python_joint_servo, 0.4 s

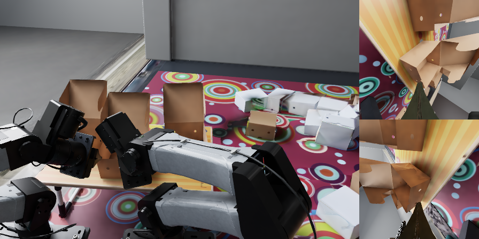R joints 53 30 15 -35 27 113, 176 -43 81, 72 18 -67, -62 -25 -74, 0. L joints -36 22 16 -35 -12 -101, 187 54 98, 72 -27 -64, 61 -20 77, 0. Camera -430 -195 579, 86 5 -50, 6 -100 0
right.servo_j([0.918, 0.516, 0.268, -0.610, 0.479, 1.971])
right.gripper.move(0.000)
left.servo_j([-0.628, 0.383, 0.281, -0.611, -0.210, -1.767])
left.gripper.move(0.000)

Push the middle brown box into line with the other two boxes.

right.servo_j([0.811, 0.602, 0.159, -0.388, 0.415, 1.951])
left.servo_j([-0.548, 0.458, 0.134, -0.424, -0.131, -1.695])
